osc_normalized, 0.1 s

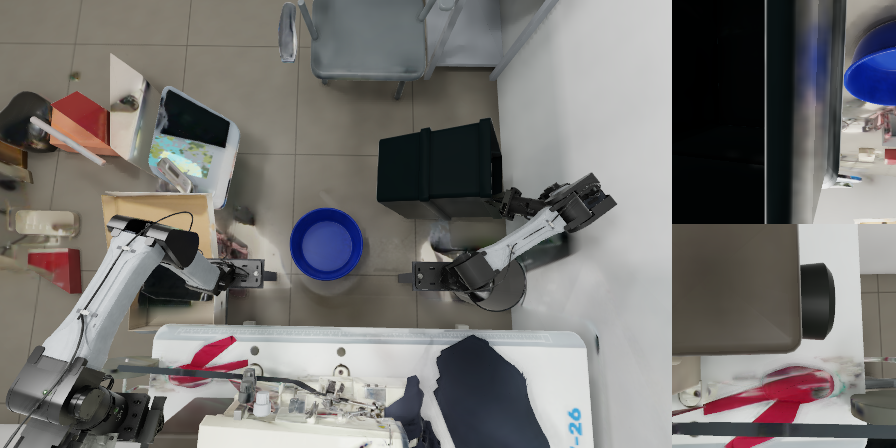R 272 -361 1032, 48 -2 -88, -2 -100 2, 92. L -270 525 501, -32 -65 -69, 94 -29 -16, 15. Camera 18 -6 1705, -16 0 -99, -2 100 0

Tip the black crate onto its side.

[0.000, 0.000, 0.000, 0.000, 0.000, 0.000, -1.00, 0.014, 0.013, -0.014, -0.013, -0.001, -0.020, 1.00]
